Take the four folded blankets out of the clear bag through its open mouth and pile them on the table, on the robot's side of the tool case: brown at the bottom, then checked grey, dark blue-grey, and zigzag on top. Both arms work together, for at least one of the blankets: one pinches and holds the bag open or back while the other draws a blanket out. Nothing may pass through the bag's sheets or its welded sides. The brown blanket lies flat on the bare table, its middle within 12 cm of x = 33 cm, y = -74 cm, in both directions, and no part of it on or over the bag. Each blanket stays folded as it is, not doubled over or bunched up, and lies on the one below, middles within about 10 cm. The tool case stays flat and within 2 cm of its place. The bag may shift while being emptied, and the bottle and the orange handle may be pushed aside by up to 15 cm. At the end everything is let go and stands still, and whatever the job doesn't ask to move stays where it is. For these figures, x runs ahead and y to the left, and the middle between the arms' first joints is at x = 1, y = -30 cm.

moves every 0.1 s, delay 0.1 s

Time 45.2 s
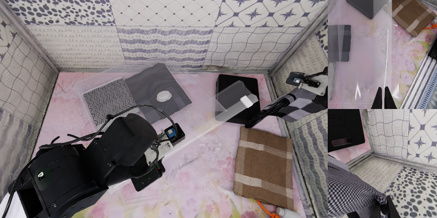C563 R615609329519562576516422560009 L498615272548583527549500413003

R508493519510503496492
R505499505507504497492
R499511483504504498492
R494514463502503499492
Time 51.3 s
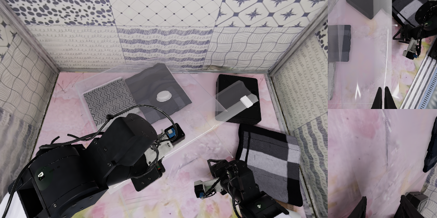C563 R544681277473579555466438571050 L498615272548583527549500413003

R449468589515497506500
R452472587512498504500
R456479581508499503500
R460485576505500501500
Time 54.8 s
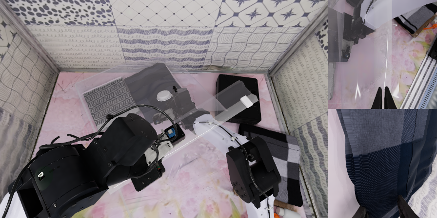C563 R509687345470575559465434566038 L498615272548583527549500413003

R502512494500500500485
R502510495500500500489
R503510495500500500472
R504509495499501500476
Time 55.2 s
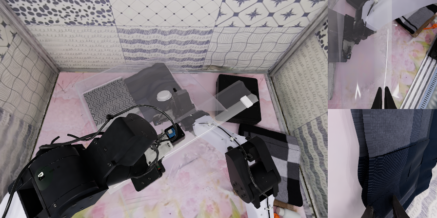C563 R508687345470574560465433565021 L498615272548583527549500413003

R504511493498501499483
R505511492497501498487
R505510493497501499488
R505509493497501499488
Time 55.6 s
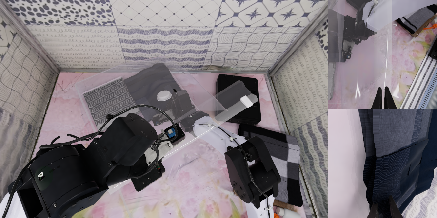C563 R508688345469573561466431564014 L498615272548583527549500413003

R506505491496500498490
R507501489496500498490
R508498488496500498490
R509496487496501498490
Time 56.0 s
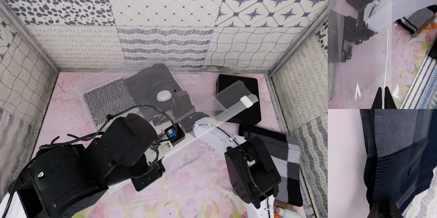C563 R508688344469572562466431564013 L498615272548583527549500413003

R507497490496501498490
R506497492497500498490
R505497493497500499490
R505497494497500499490
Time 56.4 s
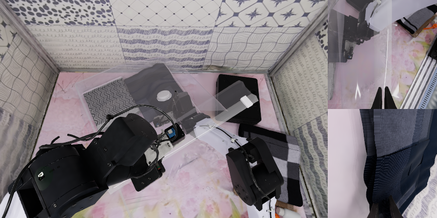C563 R509688343469573561466431564013 L498615272548583527549500413003

R505497494497500499490
R505497494497500498490
R504497495
R503497496
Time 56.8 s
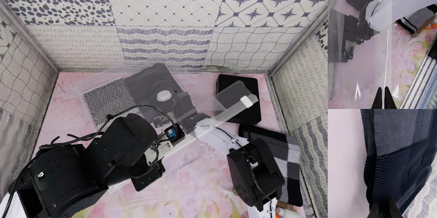C563 R509688342470574560465433565013 L498615272548583527549500413003

R502498499
R500498500
R499498501
R499498501
